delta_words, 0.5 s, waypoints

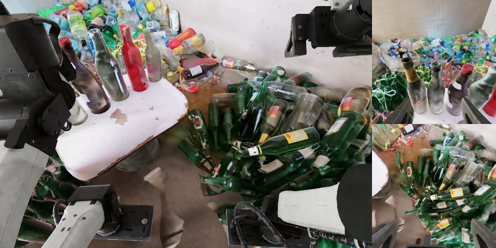R 253 242 349, 1 87 49, 100 0 -1, 94. L -311 244 331, -64 22 74, 75 1 66, 65. Camera 832, -1 81 58, 100 1 0

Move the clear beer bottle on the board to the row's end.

done
